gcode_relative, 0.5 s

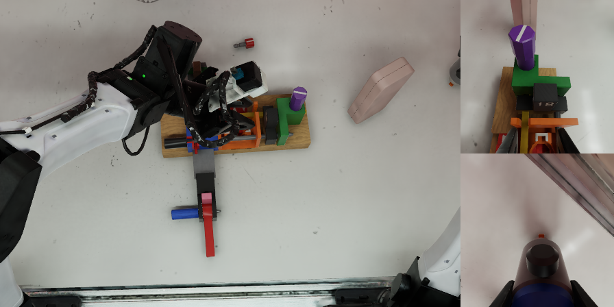R 415 -476 80, -1 1 -100, -76 -65 0, 50. L 311 -64 93, 2 -82 -58, -100 -6 6, 34. Camera 0 0 854, 31 -5 -95, -3 -100 4

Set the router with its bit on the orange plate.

T1 G91 G1 X0.0 Y0.0 Z0.0 A0.0 B0.0 C0.0 S6.8
T2 G91 G1 X25.1 Y25.7 Z-13.1 A14.3 B6.1 C-3.8 S0.0
